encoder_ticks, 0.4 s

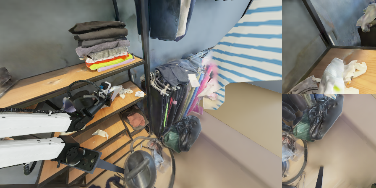R joints -13 76 98 -84 -6 -12, 271 -445 599, 47 0 -88, 1 -100 1, 94. L joints -17 67 11 49 -11 23, 335 334 454, 99 -9 -12, -13 -90 -41, 20. Camera -4 25 768, 71 23 -67, 21 -97 -11
1897,2914,3157,1095,1979,1910,94,1859,2812,2170,2609,1921,2308,20

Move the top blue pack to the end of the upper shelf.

1897,2914,3157,1095,1979,1910,94,1847,2801,2159,2592,1740,2480,14
